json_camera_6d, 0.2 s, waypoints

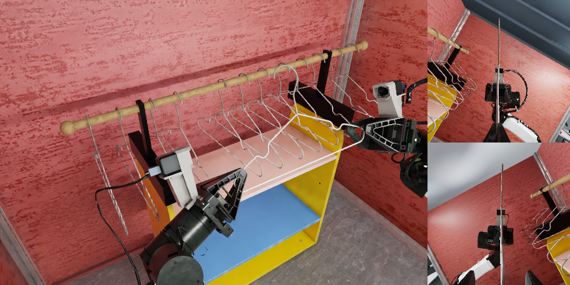R 285 -25 616, -90 -14 -41, -41 -6 91, 44. L 42 54 514, 69 -67 28, 39 1 -92, 2. Camera 952, -3 -82 -57
{"right": {"position": [0.285, -0.025, 0.616], "rotation": [0.149, -0.989, 0.001, -0.407, -0.061, 0.911], "gripper": 0.044}, "left": {"position": [0.042, 0.054, 0.514], "rotation": [-0.616, -0.741, -0.266, 0.388, 0.009, -0.922], "gripper": 0.002}}

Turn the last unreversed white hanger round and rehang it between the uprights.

{"right": {"position": [0.323, -0.016, 0.624], "rotation": [0.153, -0.988, -0.007, -0.412, -0.070, 0.908], "gripper": 0.070}, "left": {"position": [0.043, 0.056, 0.509], "rotation": [-0.614, -0.704, -0.357, 0.479, 0.026, -0.877], "gripper": 0.000}}
